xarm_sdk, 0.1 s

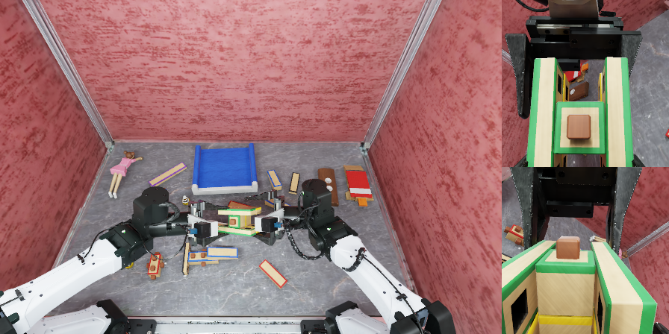R 236 -61 252, 16 96 -22, 77 2 64, 88. L 216 5 259, 21 -94 -26, -79 -1 -62, 62. Camera -126 -62 893, 64 0 -77, 0 -100 0
right.set_servo_cartesian([235.8, -61.2, 252.2, 108.7, -47.2, 156.4])
right.set_gripper_position(782)
left.set_servo_cartesian([216.3, 5.2, 259.4, -112.6, -48.1, -149.9])
left.set_gripper_position(551)

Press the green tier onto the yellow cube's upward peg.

right.set_servo_cartesian([226.7, -89.3, 262.4, 109.4, -47.0, 156.5])
right.set_gripper_position(793)
left.set_servo_cartesian([221.6, 4.6, 265.9, -112.8, -48.1, -150.0])
left.set_gripper_position(194)
